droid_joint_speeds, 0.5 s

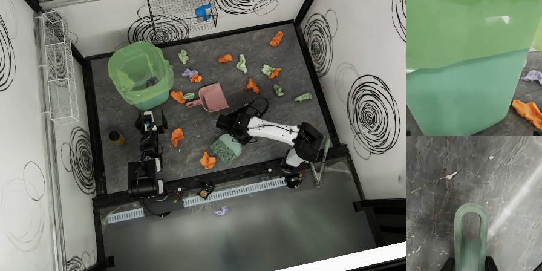R joints 54 93 65 -65 9 112, 175 -107 89, 9 -14 -99, -85 -53 0, 22. L joints -5 86 8 71 3 1, 347 268 129, 98 -13 -14, -13 -99 0, 92. Camera -103 135 1350, 24 -6 -97, -21 -98 1

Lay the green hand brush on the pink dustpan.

[-0.10, 0.19, 0.40, -0.15, -0.19, -0.92, 1.00, 0.00, 0.00, 0.00, 0.00, 0.00, 0.00, 0.00]
